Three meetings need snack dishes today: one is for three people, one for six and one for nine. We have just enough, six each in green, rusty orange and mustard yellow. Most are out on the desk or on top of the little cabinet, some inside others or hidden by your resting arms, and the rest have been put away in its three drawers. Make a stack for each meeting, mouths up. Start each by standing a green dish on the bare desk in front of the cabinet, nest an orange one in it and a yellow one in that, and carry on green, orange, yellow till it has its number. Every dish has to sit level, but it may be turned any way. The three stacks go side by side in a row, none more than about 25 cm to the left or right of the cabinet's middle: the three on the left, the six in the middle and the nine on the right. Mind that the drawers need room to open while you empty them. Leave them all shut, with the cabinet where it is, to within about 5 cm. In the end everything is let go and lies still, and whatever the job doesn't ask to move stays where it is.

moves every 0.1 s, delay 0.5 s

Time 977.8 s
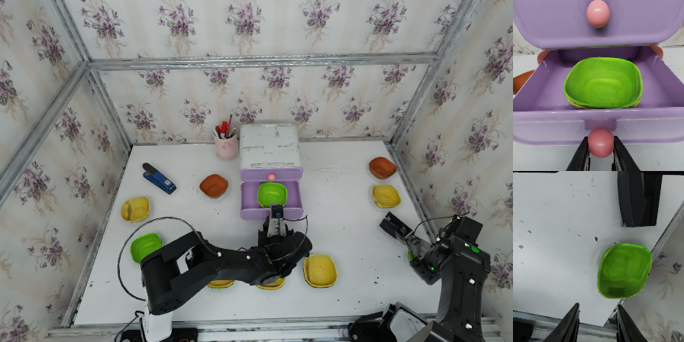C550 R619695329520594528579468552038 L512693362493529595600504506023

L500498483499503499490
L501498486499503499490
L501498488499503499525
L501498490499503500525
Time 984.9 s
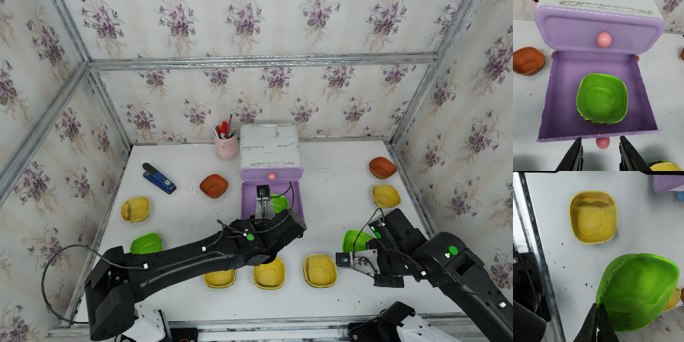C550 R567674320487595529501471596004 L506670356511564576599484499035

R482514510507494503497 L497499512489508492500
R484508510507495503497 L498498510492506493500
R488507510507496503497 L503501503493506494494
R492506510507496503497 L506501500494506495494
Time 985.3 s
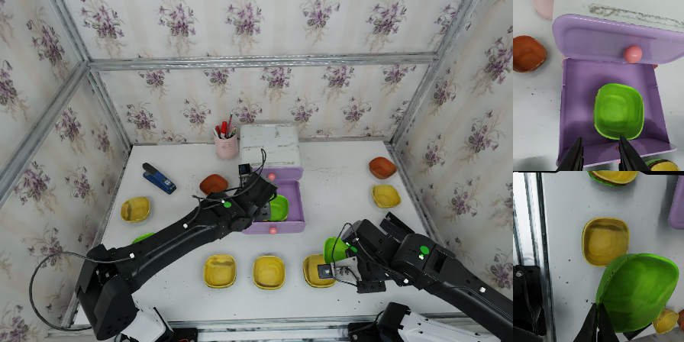C550 R558679319485595526491472596004 L500671363518575564597477499035

R495508508506497502497 L506501500494505495500
R495507508505497502497 L504500502495504495500
R495504508505497502497 L503499502496504495500
R495504507505497502497 L504498502497503495500
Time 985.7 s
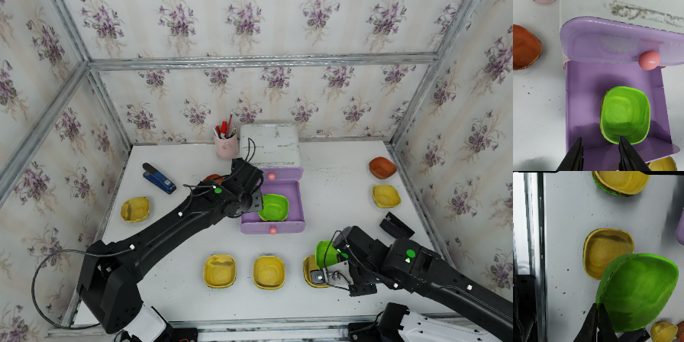C550 R554684319483595526486471595004 L496673368524580556596472499033

R495504506505497502497 L504498502497503496500
R496504506505498503497 L504498502498503496500
R496501507505499503497 L504495501499503497500
R496498507505499503497 L504493500500502497500
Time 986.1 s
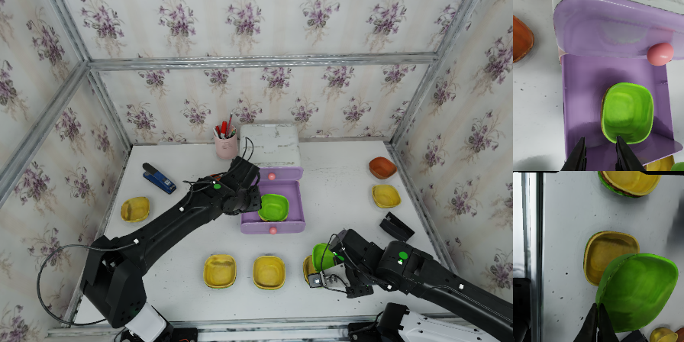C550 R554689319484595526481472594004 L496676368528582550595469499030

R495496507505500503497 L505492500500502497500
R496496507504500503497 L505492500501502497500
R496496506504500503497 L505492500
R496496506504500503497 L504492500
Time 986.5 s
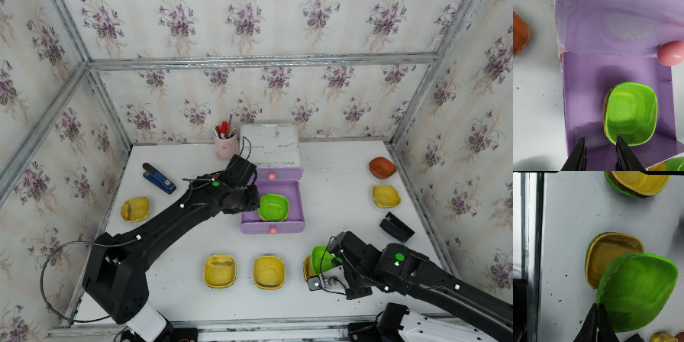C550 R554691319484595525479471594004 L496678369530584546594467499030

R497497506504501502497 L504492501
R499498504503501501497 L503493501
R500499503 L502494501
R501500502 L501496500
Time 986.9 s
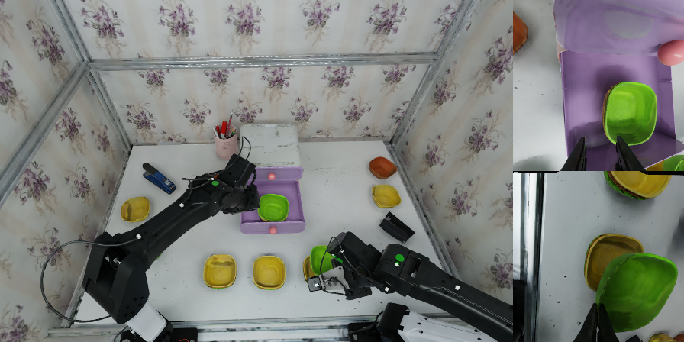C550 R554691319482595526478471593004 L496678369531584546594466498030

R501500502 L500497500
L500497500
L500497500
L500497500
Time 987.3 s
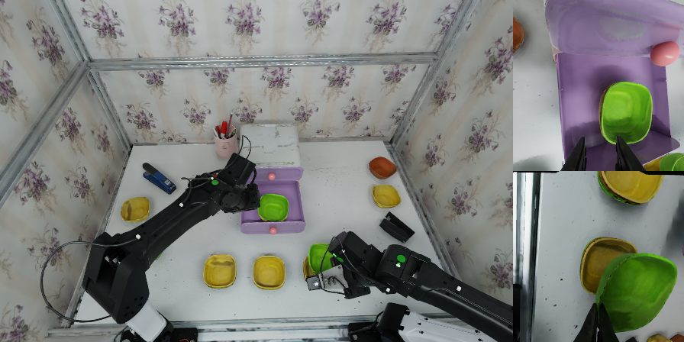C550 R552690320480594528479468592004 L497677369532583546594465497030

L500497500
L500497500
L500497500
L500498500
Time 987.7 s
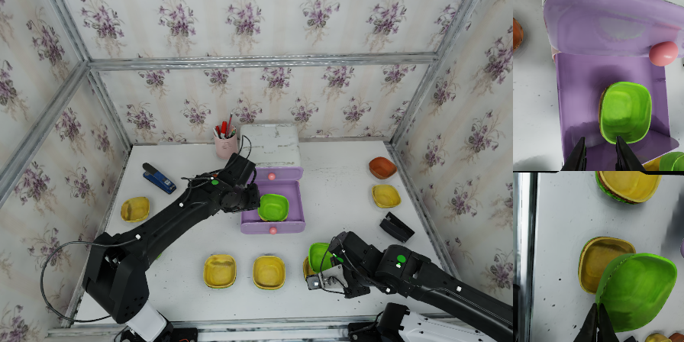C550 R553690320480594529479467592004 L497677369532583546594465497030

hold
hold
hold
hold
R498504499501495500497
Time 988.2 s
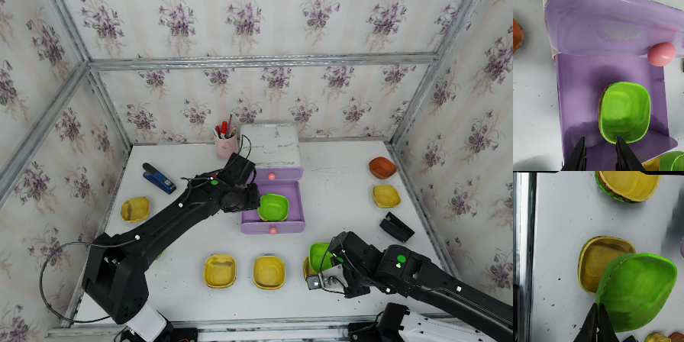C550 R553690321481594529479467592004 L497676369533582546593465497030

R496509499503490500497
R497514497504488499497
R497515497504487500497
R496513497504489500497 L504510502
R496512498503491500497 L507517503499499501500
R496510499502492500497 L509522504
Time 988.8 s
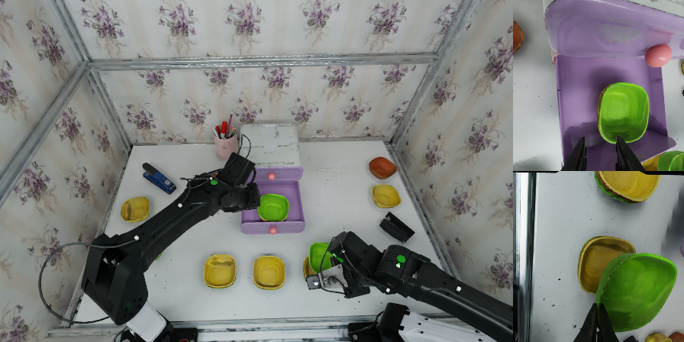C550 R553691320481594529478467592004 L497676369533582546593464497030

R497508500502494501497 L508528503497499503500
R497507500502495501497 L506531502497499503500
R497507499501496501497 L503529500497498504500
R498507499501497501497 L502526499497498503500
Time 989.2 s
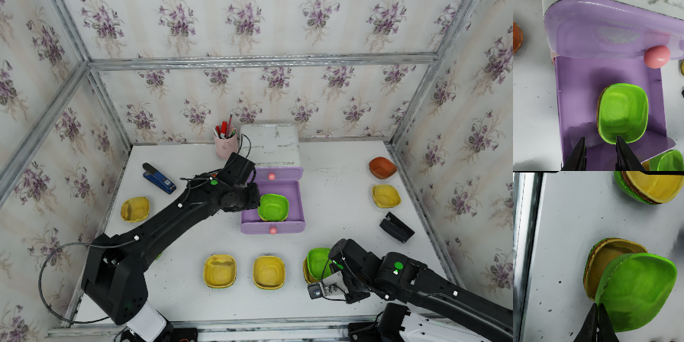C550 R553697319480593529469466589004 L498675370534581548593463496030

R498507499501497500497 L502524500497498503500
R498507499501497500497 L502525500496498503500
R498507500 L501526499496498503500
R498506500 L501525498496498503500
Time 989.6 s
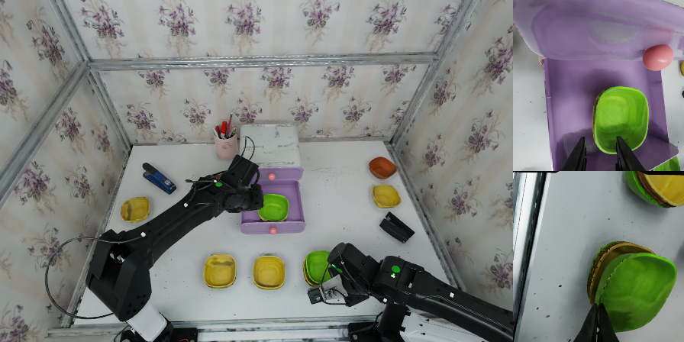C550 R553700319479593529467465588004 L500679370534581547593464495030

R499504499 L500522498496498503500
L499519499497498503500
L499518499497497503500
L498517498497497503500
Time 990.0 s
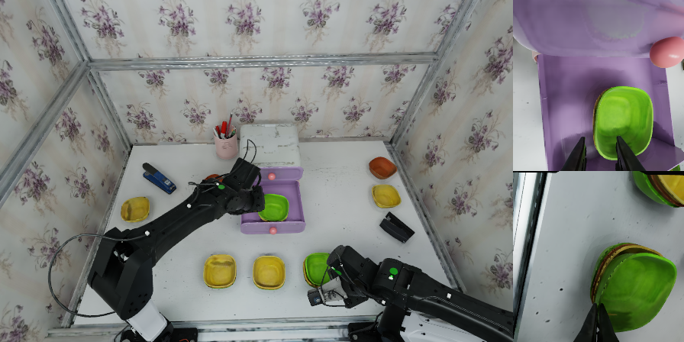C550 R553702319479593529466465587004 L501681371534581547593464495030

L498517498496498503500
L498517498496498503500
L498516498497498503500
L498511498498499502500
